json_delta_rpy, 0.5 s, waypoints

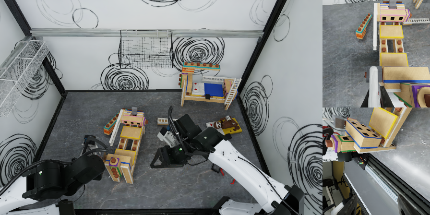R 145 -55 233, -11 69 -72, 29 -67 -69, 56. L 168 178 232, 72 -12 -69, -15 -99 1, 10. Camera -131 -49 897, 64 -2 -77, -1 -100 1

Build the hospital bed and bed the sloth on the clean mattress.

{"right": {"position": {"x": -0.1, "y": -0.2, "z": -0.2}, "rotation": {"roll": 0.0, "pitch": 0.0, "yaw": -0.1}}, "left": {"position": {"x": -0.7, "y": -1.5, "z": -11.0}, "rotation": {"roll": 0.2, "pitch": 0.6, "yaw": -0.5}, "grip": 0.00}}
